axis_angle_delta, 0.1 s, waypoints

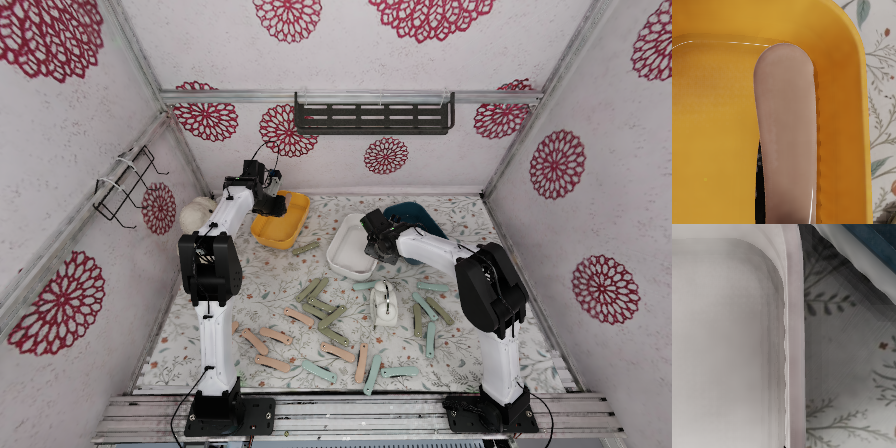R 442 -90 48, 47 -5 -88, -40 -90 -16, 6. L 567 242 117, 46 -29 -84, -30 -94 16, 21. Camera -58 64 792, 64 -1 -77, -1 -100 1

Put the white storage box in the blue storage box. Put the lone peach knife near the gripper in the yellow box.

right position: 0.0 -0.1 0.0; rotation: 0.55 -0.66 -0.51 0.7; gripper: 0.0
left position: 4.1 -1.7 -5.0; rotation: -0.24 0.97 0.09 2.7; gripper: 0.0
